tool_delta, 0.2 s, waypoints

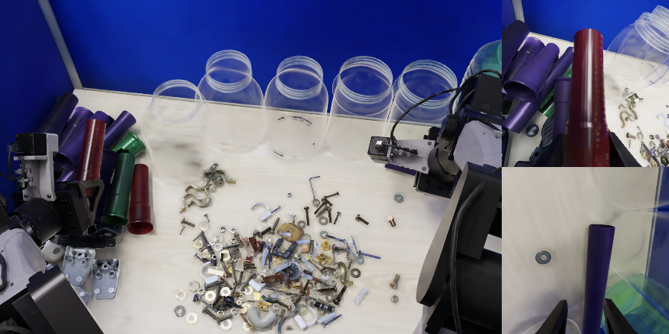R 295 751 463, 4 93 38, 26 -37 89, 37. L -249 695 403, 33 51 79, 93 -32 -17, 40. Camera 811, 0 85 53, 100 0 0

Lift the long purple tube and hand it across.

R491507493495496501499 L506502498498501500460
